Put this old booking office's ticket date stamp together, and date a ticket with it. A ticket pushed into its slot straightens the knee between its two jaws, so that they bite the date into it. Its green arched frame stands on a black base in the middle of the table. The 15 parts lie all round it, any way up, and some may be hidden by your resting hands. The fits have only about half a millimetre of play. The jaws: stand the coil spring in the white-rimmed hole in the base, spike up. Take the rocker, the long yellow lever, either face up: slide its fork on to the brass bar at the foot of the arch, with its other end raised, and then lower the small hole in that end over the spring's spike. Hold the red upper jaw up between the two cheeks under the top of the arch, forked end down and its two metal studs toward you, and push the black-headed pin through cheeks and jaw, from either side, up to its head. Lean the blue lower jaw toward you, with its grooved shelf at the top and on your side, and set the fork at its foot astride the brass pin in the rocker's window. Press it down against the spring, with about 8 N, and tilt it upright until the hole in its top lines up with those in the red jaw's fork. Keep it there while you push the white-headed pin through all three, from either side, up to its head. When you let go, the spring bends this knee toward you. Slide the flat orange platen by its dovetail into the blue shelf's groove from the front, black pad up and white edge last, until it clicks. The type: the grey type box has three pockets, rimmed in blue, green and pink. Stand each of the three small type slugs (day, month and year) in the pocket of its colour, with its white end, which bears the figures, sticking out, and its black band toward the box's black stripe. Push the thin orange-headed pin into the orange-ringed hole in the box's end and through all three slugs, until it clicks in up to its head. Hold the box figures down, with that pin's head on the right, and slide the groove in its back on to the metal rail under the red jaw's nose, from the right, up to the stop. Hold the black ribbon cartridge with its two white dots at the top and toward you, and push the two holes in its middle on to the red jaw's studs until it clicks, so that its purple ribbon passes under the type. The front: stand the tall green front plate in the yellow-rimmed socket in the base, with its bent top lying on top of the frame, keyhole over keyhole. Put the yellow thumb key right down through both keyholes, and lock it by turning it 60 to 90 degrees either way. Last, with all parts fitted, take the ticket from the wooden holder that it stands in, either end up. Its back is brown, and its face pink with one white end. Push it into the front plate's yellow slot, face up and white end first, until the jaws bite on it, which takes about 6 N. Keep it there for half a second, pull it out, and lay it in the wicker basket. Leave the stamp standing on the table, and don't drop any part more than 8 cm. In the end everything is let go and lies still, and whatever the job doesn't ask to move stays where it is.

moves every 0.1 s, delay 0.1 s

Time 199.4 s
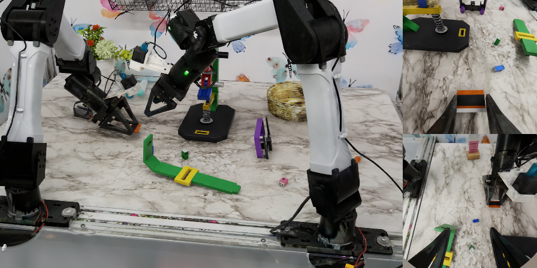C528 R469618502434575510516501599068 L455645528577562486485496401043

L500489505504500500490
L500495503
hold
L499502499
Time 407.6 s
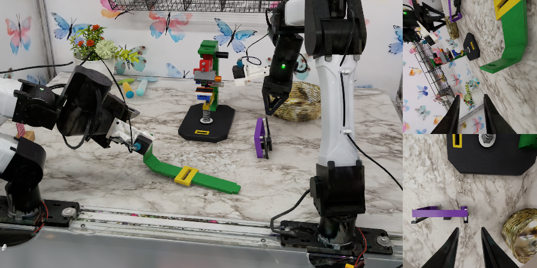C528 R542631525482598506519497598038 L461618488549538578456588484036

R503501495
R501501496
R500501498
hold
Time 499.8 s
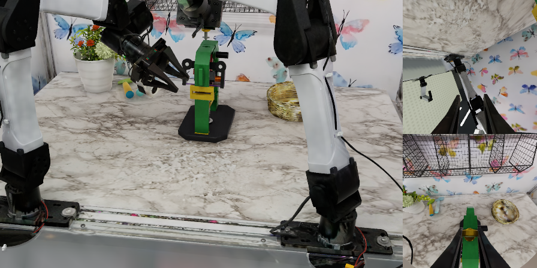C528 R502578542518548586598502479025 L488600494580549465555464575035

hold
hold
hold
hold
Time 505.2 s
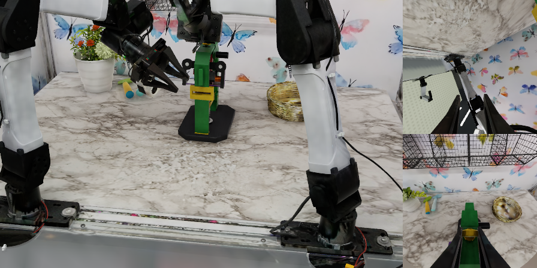C528 R502587542518548586598501478025 L488600494580549465555464575035

R500503500
R500504500
R499504500
R500504500
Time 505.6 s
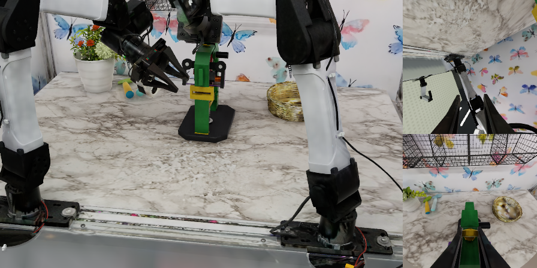C528 R502588542518548586598501478025 L488600494580549465555464575035

R500504501
R500504501
R500504500
R500505500
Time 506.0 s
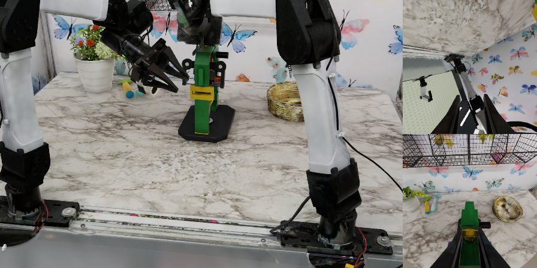C528 R502588542518548586598502478025 L488600494580549465555464575035

R500505500
R500504500
R499504500
R499504500
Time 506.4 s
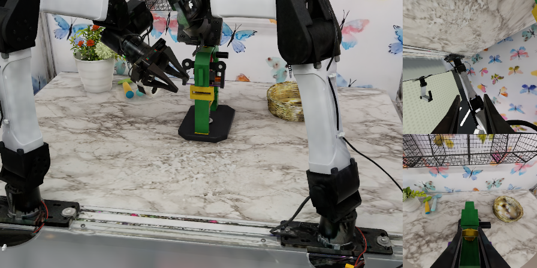C528 R502588542518548586598502478025 L488600494580549465555464575035

R500504500
R500504501
R500504501
R500504500
R499504500
R499504500
R500504500
R500504500
R500504500
R500504500
R500504501
R501504501
R501505501
R500505501
R500506501
R500506501
R500507501
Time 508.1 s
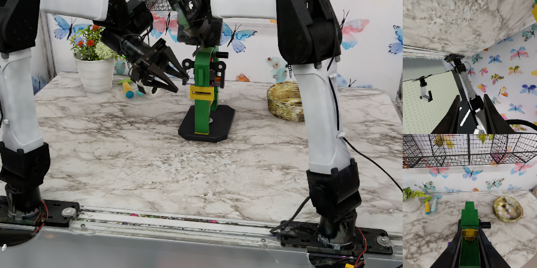C528 R502588542518547586598502478025 L488600494580549465555464575035

R500507501
R500508501
R500508501
R500508501
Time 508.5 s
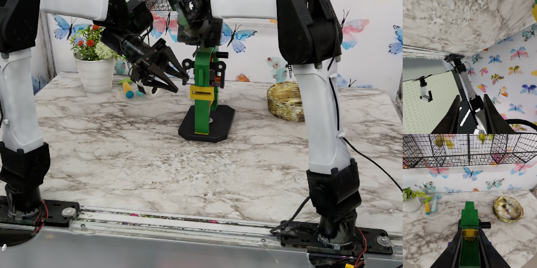C528 R502588542518547586598502478025 L488600494580549465555464575035

R499508501
R500508501
R499508501
R499508501
R500508501
R500508501
R499508501
R500508501
R500508501
R500508501
R499508501
R499508501
R500506501498497499490
R499505501498494499490
R500503501498492499490
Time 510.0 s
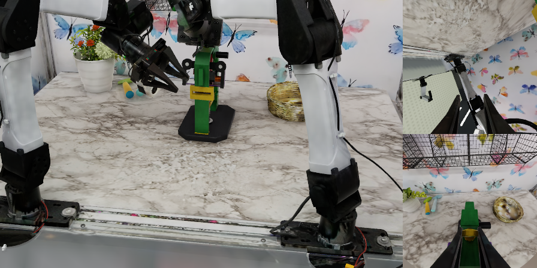C528 R502588542518546587598502479025 L488600494580549465555464575035

R500502501497491500490
R500502501497488500490
R499502501498485499490
R499502501498483499490
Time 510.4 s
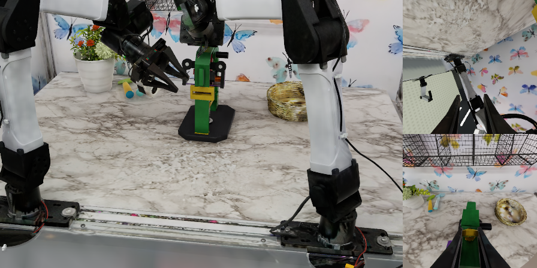C528 R502588542511547588599502487025 L488600494580549465555464575035

R499502501498482498490
R499502501498482498490
R499502500499482498490
R498502500499481498490
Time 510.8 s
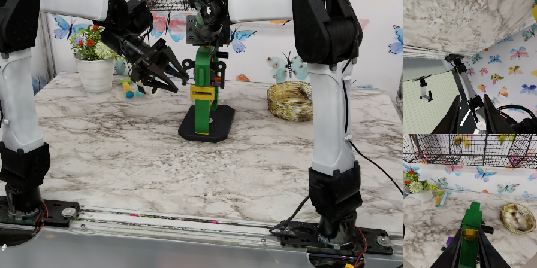C528 R502588542496547588600503503025 L488600494580549465555464575035

R498502500499481498490
R498502500499481497490
R497502500499482497490
R497502500499482498490
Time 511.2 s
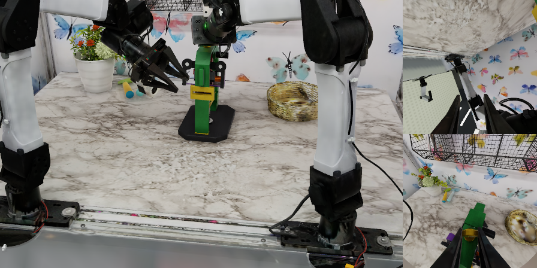C528 R502588542481547586598503520025 L488600494580549465555464575035

R498502499500482498490
R498502499500482498490
R497502499500482498490
R497502499500482498490
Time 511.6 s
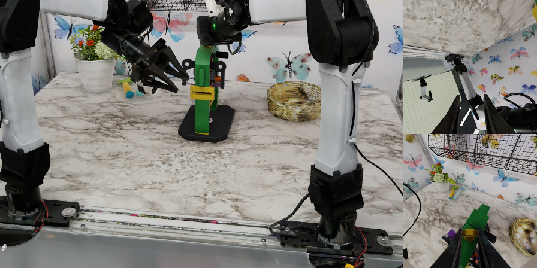C528 R502589542467548581593503536025 L488600494580549465555464575035

R497502499500482498490
R497502499501482498490
R497502499501482498490
R497502499501482498490
